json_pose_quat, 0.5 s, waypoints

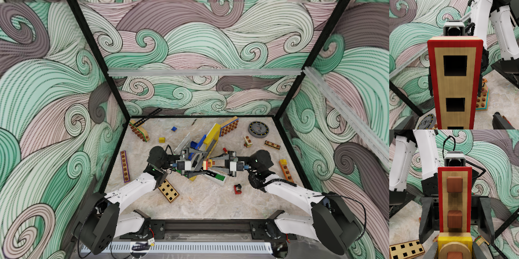R 193 -14 300, -7 99 13, 81 -2 58, 30. L 196 22 300, -9 -99 9, -81 2 -58, 75. Camera -116 52 876, 65 1 -76, 0 -100 -1
{"right": {"position": [0.193, -0.014, 0.300], "rotation": [0.364, -0.280, -0.596, -0.659], "gripper": 0.030}, "left": {"position": [0.196, 0.022, 0.300], "rotation": [0.366, 0.282, -0.612, 0.642], "gripper": 0.075}}

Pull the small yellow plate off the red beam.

{"right": {"rotation": [0.365, -0.280, -0.597, -0.657], "gripper": 0.000}, "left": {"position": [0.197, 0.021, 0.297], "rotation": [0.365, 0.289, -0.612, 0.639], "gripper": 0.036}}
